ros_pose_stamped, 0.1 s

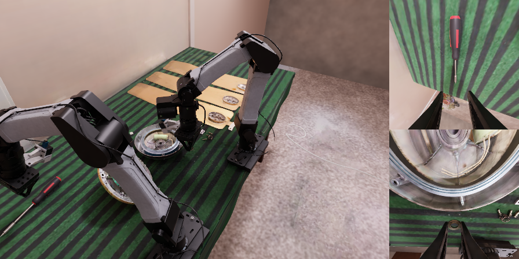R 168 -85 56, -3 -2 -100, 15 -99 1, 24. L 418 386 123, 27 10 -96, -94 -18 -29, 46. Camera -240 488 700, 43 -65 -63, -83 -56 0
right_pose: {position: {x: 0.1676, y: -0.0851, z: 0.0564}, orientation: {x: 0.997, y: 0.075, z: -0.014, w: 0.007}}
right_gripper: {position: 0.0243}
left_pose: {position: {x: 0.4184, y: 0.3860, z: 0.1232}, orientation: {x: -0.763, y: 0.629, z: -0.074, w: 0.126}}
left_gripper: {position: 0.0455}

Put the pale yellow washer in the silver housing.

right_pose: {position: {x: 0.2176, y: -0.0759, z: 0.0894}, orientation: {x: 0.997, y: 0.082, z: 0.002, w: -0.002}}
right_gripper: {position: 0.0131}
left_pose: {position: {x: 0.4182, y: 0.3859, z: 0.1230}, orientation: {x: -0.763, y: 0.629, z: -0.074, w: 0.126}}
left_gripper: {position: 0.0454}
